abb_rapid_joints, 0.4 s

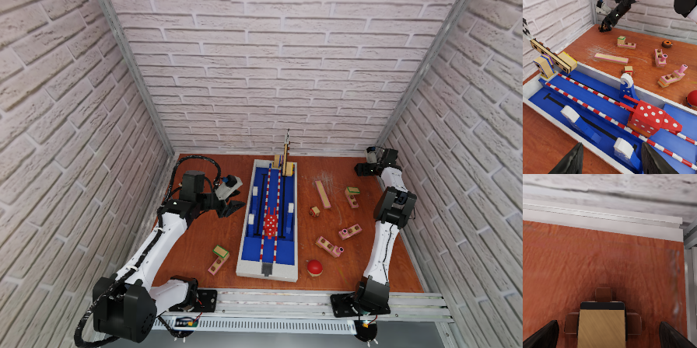R joints -26 157 139 -30 -21 -23, 641 -497 22, 70 11 -71, 16 -99 0, 81. L joints -10 66 53 -26 46 31, 288 130 244, 39 -80 -45, -90 -44 0, 51. Camera -118 50 890, 63 1 -78, 2 -100 1
T_ROB_R: MoveAbsJ [-26.2,157.5,138.6,-29.9,-21.4,-23.2], vmax, fine, tool0;
T_ROB_R: g_MoveTo 81.5;
T_ROB_L: MoveAbsJ [-10.4,66.0,52.8,-26.1,46.0,30.9], vmax, fine, tool0;
T_ROB_L: g_MoveTo 50.7;

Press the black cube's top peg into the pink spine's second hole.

T_ROB_R: MoveAbsJ [-25.7,159.1,140.3,-30.0,-21.0,-22.7], vmax, fine, tool0;
T_ROB_R: g_MoveTo 81.7;
T_ROB_L: MoveAbsJ [-10.4,66.1,52.8,-26.1,46.0,30.9], vmax, fine, tool0;
T_ROB_L: g_MoveTo 51.6;
